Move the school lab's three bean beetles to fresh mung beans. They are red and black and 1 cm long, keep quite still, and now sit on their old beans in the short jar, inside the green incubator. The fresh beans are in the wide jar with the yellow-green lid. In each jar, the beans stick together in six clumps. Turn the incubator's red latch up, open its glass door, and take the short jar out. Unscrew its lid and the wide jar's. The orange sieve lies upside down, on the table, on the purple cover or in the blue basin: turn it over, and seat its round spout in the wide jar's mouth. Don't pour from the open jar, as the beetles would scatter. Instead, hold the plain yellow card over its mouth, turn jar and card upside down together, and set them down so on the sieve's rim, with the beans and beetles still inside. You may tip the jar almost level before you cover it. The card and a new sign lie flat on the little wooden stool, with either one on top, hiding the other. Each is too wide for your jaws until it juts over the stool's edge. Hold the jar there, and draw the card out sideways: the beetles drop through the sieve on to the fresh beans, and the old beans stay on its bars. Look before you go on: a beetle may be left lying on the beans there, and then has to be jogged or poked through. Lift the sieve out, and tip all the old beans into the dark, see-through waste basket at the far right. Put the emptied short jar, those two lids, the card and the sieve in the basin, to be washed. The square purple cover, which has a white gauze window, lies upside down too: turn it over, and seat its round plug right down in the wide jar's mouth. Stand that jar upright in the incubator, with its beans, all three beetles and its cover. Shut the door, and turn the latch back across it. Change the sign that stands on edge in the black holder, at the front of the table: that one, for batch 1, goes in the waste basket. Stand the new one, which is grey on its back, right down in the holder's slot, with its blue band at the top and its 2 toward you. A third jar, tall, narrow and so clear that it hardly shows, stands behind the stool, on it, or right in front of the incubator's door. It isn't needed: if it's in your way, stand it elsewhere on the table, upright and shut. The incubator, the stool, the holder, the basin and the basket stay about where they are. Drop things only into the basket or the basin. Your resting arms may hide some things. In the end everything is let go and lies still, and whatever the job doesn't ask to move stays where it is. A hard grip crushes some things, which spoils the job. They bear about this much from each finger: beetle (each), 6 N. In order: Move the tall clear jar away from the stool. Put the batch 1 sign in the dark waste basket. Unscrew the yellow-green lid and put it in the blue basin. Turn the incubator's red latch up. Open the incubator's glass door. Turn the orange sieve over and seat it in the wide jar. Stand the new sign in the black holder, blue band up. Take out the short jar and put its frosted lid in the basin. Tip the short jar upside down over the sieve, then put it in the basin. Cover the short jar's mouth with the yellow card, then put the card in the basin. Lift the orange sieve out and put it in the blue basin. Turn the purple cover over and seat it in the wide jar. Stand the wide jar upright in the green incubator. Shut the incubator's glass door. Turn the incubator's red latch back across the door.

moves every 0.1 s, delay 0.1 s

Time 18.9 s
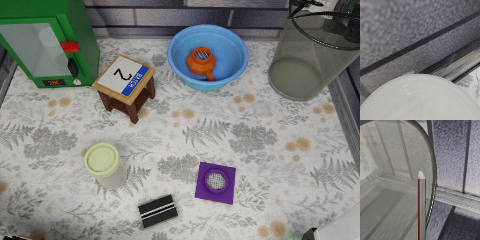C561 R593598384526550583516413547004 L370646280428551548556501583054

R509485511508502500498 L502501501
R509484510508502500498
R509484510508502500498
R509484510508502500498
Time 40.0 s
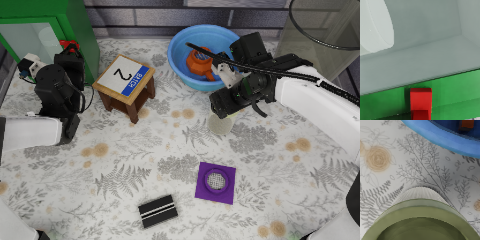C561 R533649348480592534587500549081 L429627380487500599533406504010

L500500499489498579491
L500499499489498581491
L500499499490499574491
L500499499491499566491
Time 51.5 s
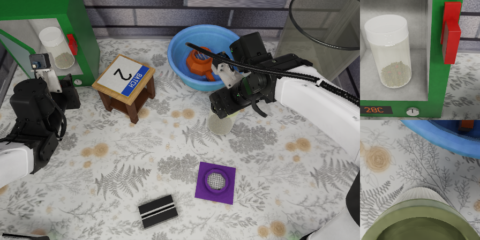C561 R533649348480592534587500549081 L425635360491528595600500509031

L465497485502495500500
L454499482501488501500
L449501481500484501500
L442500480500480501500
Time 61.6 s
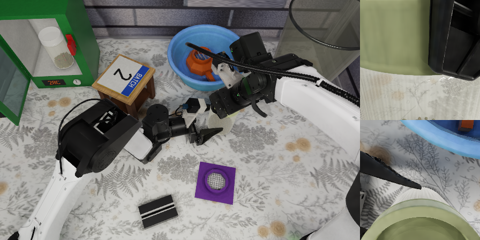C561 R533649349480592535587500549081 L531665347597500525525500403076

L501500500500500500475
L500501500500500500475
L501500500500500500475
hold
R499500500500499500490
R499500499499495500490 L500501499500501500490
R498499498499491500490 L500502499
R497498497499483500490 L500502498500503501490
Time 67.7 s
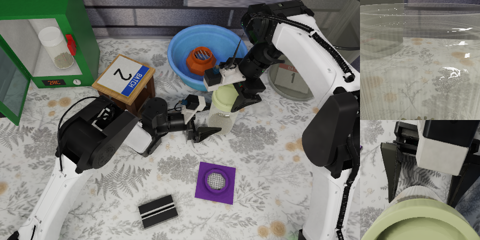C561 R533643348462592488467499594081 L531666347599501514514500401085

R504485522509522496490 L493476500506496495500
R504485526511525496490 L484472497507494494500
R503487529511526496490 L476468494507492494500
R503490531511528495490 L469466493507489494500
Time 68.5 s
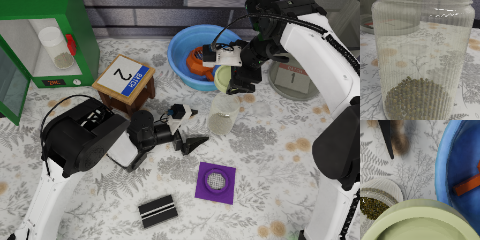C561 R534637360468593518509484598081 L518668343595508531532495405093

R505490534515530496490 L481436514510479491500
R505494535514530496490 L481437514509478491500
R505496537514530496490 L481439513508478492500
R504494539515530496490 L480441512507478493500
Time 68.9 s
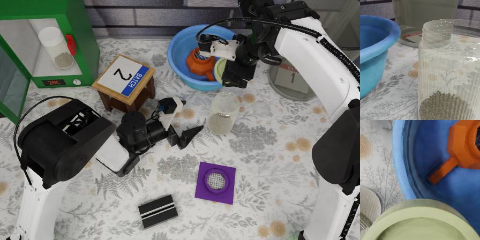C561 R535637367479592533532475591081 L512658346586505551551499414093

R504494540515530496490 L479443513507477493500
R504496540515530496490 L477444512507477493500
R504498542515530497490 L476446512507477493500
R505502541515531497490 L476450511507477493500
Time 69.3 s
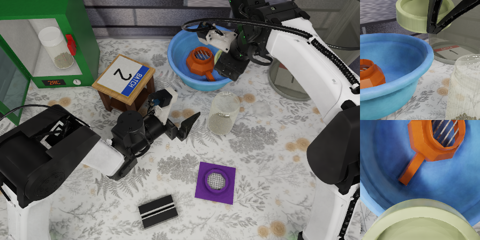C561 R535635374491588546551465578081 L506647349573502569569501427093

R506503539515531496490 L476451510507477493500
R506504537515531496490 L476454510507476493500
R506505536515530495490 L475454510508476493500
R507505534515530495490 L475453510508476493500
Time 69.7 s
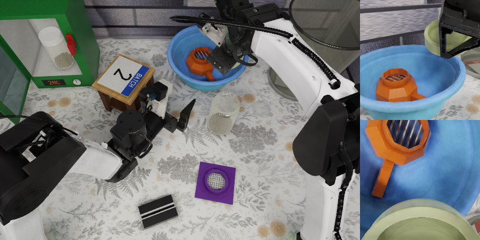C561 R536637382507584553567456560081 L501639352555500583583502445093

R508506532514530494490 L475451510508477492500
R506508531514528495490 L476448510509477491500
R505510530514526496490 L476446510509477491500
R503522525512520497490 L476448509509477491500
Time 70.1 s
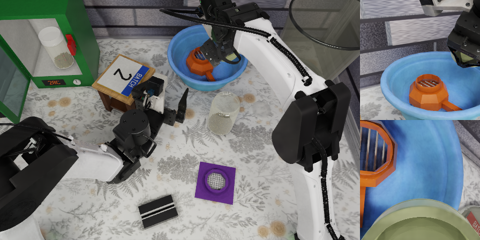C561 R536639391523578559577449537081 L495634356535498594594503465093

R502530521510515497490 L477450507509478491500
R501527516509511497490 L481456504508484491500
R500522514510508499490 L483457503508485491500
R499518511510506500490 L483456503508485491500
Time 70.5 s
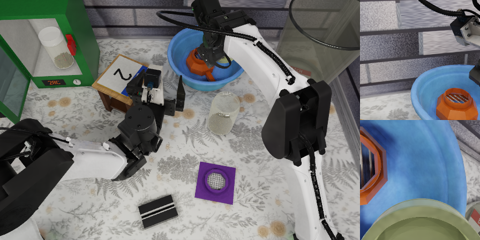C561 R537645394530575559580447526081 L490629358516495599599503484093

R500516509508504499490 L488458503508489491500
R500504510508504499490 L492463502508493492500
R499494513510503500490 L495469501507497493500
R499494512509503499490 L497471500507499493500
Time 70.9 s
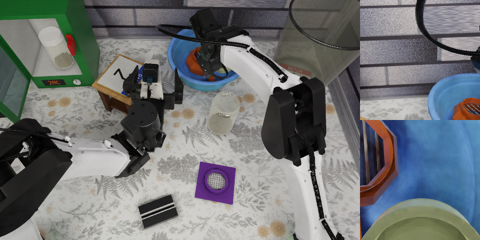C561 R537655394532576557580446527081 L487625360504493600600503496093

R501498510507503499490 L499472500507500492500
R502499508505503498490 L500473501507501492500
R502502508505503498490 L500473501507501492500
R502505507504503497490 L500474501507501492500
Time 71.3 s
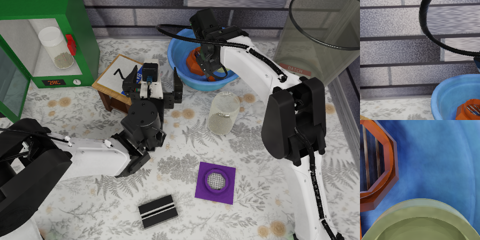C561 R537655394531575558580447526081 L486625360503493600600503497093

R502505507504503497490 L501475501507501493500
R502505507504503497490 L501475501507501493500
R502505507504503497490 L501475501507501493500
R502505507504503498490 L500476501506501493500
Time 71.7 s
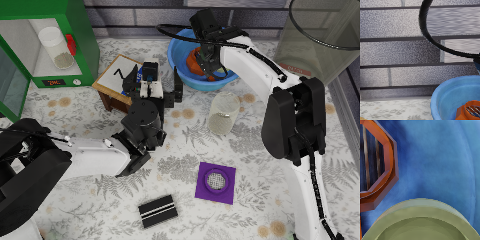C561 R537655395531575558580446526081 L486624360503493600600502497093

R502505506503503498490 L500478500506501493500
R502506504502502498490 L500482499505501494500
R501506502 L499486498504501496500
R500502501 L500489499502501497500
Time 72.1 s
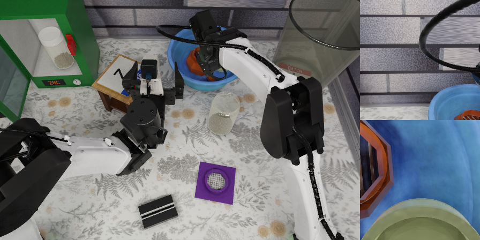C561 R538656396534573559580444523081 L487621360503489599600499497093

L500492499
L500495499
hold
L501503500
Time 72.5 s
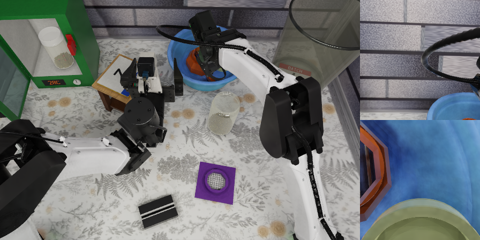C561 R538656396535572560580444522081 L486618360502487599600496497093

L501504501
L501504501
L501504501
L500503501
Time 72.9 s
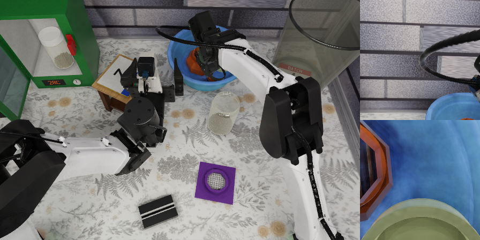C561 R538657396535572560580444522081 L487618360503487599600496496093

L500503500
L500502500
hold
hold
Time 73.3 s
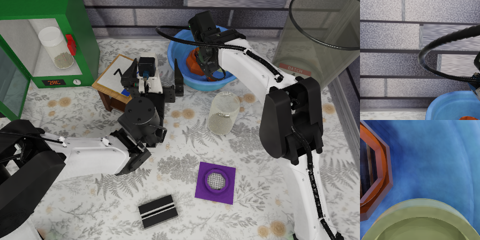C561 R538657396535572560580444522081 L487618360503488599600496496093

R500500500500500500514
R500500500500500500514
R500500499499500500513
R501500498
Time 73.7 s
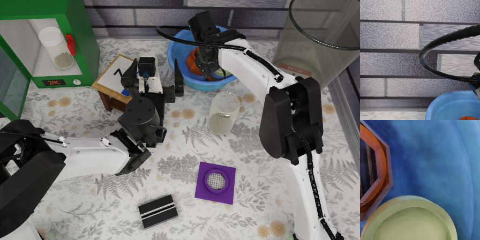C561 R538657396535572560580444522093 L487618360503488599600496496093

R502493496498500499500
R502486494496500499500
R501480494495500499500
R499474497495500500500
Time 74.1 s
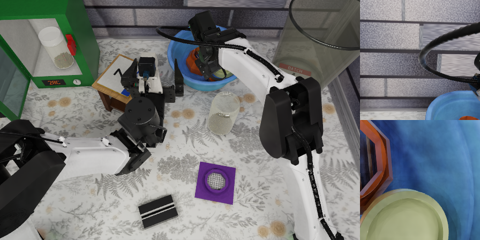C561 R538655395535573558579443523094 L487618360503488599600496496093

R493477500497501506500
R488486500498501511500
R484496499499502517500
R481501499501503521500
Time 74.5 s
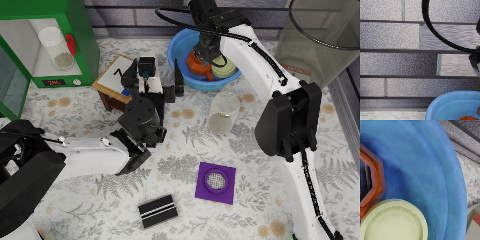C561 R535645397531574560583448521094 L487618360503488599600496496093

R479502501503504525500
R477498503505505528500
R476488504508505530500
R474473507511505531500
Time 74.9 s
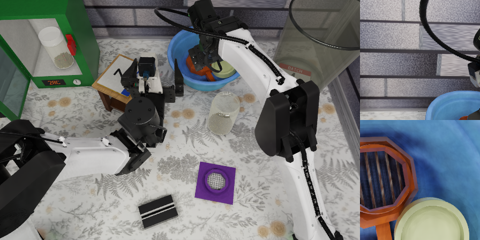C561 R530654395519581555592465518094 L487618360503488599600496496093

R474467507512505531500
R475467508511505531500
R481482508507504524500
R487492510505503517500
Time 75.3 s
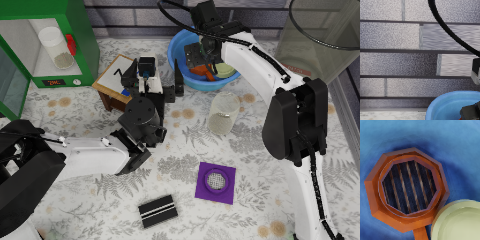C561 R523653395503581558599488512094 L487618360503488599600496496093

R492497510504502512500
R496502510502501509500
R499505508501501506500
R500505509501501505500
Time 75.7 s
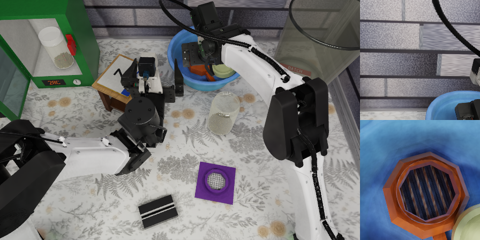C561 R520654396496580559600498510094 L487618360503488599600496496093

R501505508501501504500
R500500509502500502500
R500494510504500501500
R501493510504500501500
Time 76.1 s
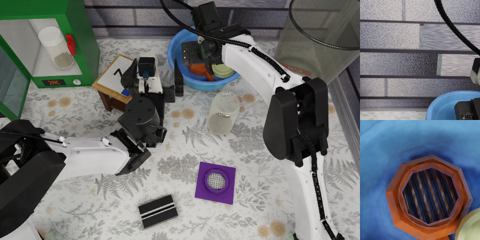C561 R520654397495580560600500509094 L487618360503488599600496496093

R501493510504500501500
R501493509503500501500
R501493509503500501500
R501493509503500501500
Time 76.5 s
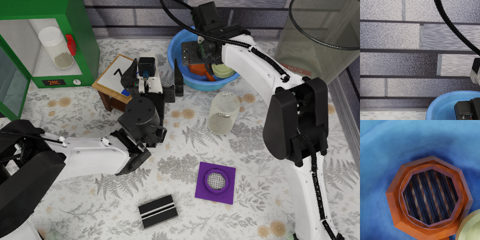C561 R519654397494580560600500509094 L487618360503488599600496496093

R502496507
R502499505
R502500503
hold
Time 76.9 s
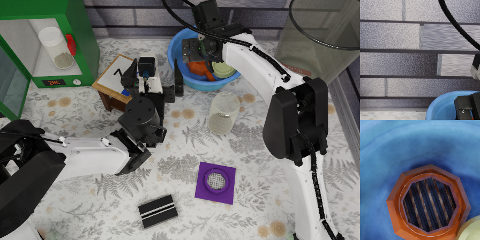C561 R520652399494578562600501508094 L487618360503488599600496496093

hold
R498498500
R499499500
R498496501502495500493
R497493502503490500493
R499492504504483500495
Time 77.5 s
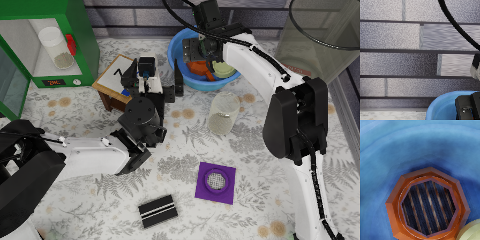C561 R520653399494578562600500509092 L487618360503488599600496496093

R503493504504479500500
R506504506502478500500
R505508507501480500500
R501508505501483500500
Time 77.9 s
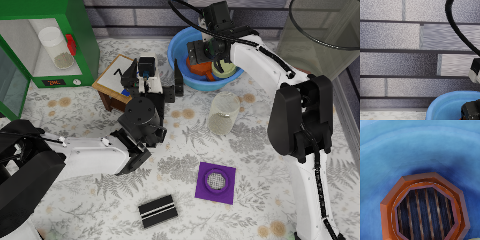C561 R522655402483577562596499527087 L487618360503488599600496496093

R495514506500487500500
R492517509500490501500
R493514508500494501500
R495512506499496501500
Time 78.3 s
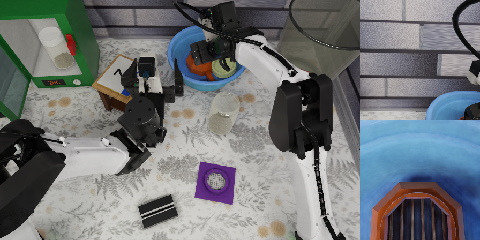C561 R523659405477576560593499537087 L487618360503488599600496496093

R497508504
R496506504499499501500
R497509501
R497511500497500500500
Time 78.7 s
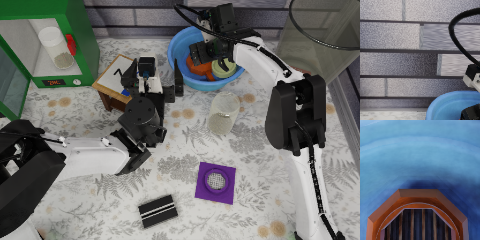C561 R522661408476576561592499539087 L487618360503488599600496496093

R497511501
R497509503498501501500
R497508501
R498507497497501501500
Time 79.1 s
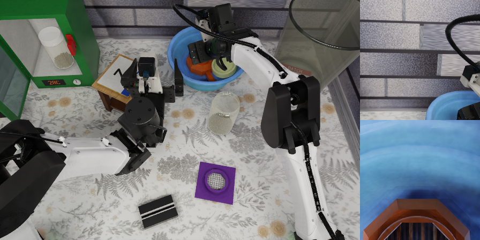C561 R521663410475575561592499539087 L487618360503488599600496496093

R498505497
R499504496
R499504496
R499505495
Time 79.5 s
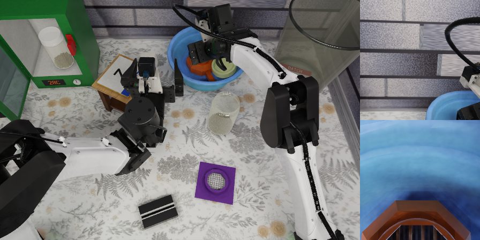C561 R521663410475575561592499539087 L487618360503488599600496496093

R499505495497501501500
R499505496
R499505496
R499504496
R499503497
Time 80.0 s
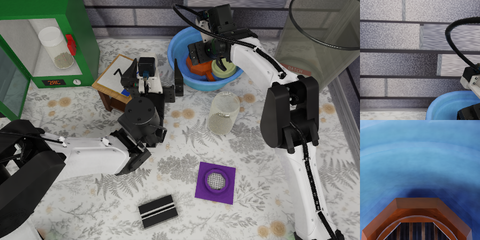C561 R521663410476576560593500537087 L487618360503488599600496496093

R498502498
R499502498
R500502499
R500502499
R500502499
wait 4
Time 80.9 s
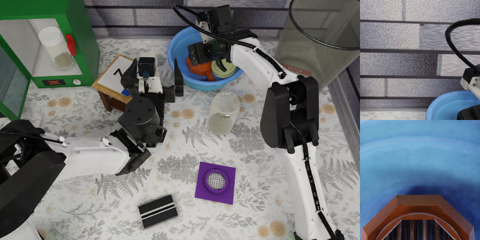C561 R521664409476577560593501537087 L487618360503488599600496496093

hold
hold
R500499501501499500460 L500500500500500500462
R500499501501500500460 L500500500500500500462
R500498501501500500472 L500501500500500500478
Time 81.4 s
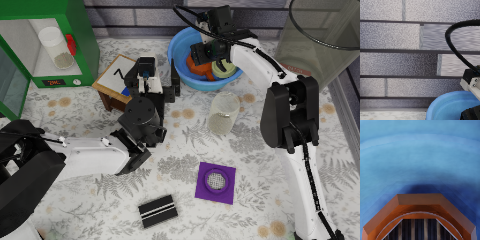C561 R521664409475577559593501538068 L487618360503488599600496496067

R501498501501500499475
R501498501501500499475
R501498501501500500475
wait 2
R499494500
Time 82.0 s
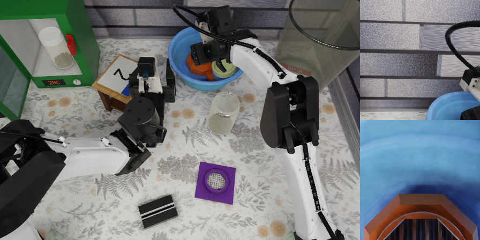C561 R521664409475577559592501538067 L487618360503487599600496496056

R497489500
R494477500503501500490
R491465500505501501490
R491451500508502502490
R489436499510502503490
R490436499510501504490
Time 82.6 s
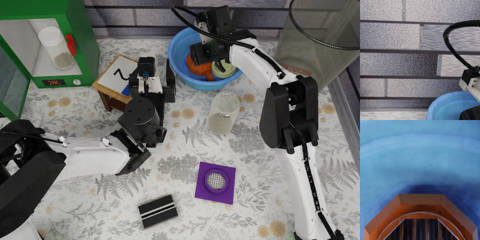C561 R520664409476577559593500537067 L487618360503487599600496496056

R491424501514501505490
R493417503517501506490
R496429504515502506490
R495433505515502506490
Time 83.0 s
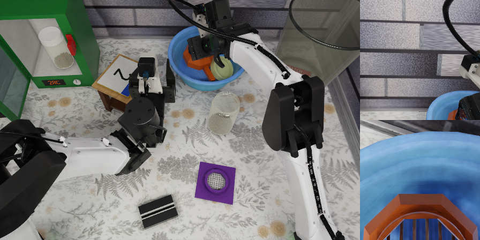C561 R518654408474573563593500538067 L487619360503488599600496496056

R493431504516502507490
R491426500516502508490
R491428500516501508490
R489424500515502514490
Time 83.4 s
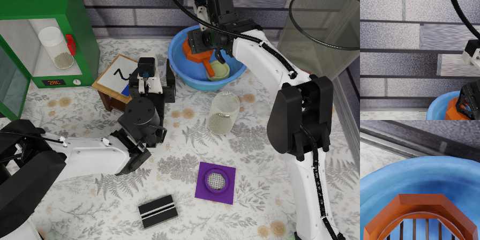C561 R517646407473568568593500537067 L487619360503488599600496496056

R487427500513503519490
R489438500508505524490
R491447501504507528490
R493454501501507530490
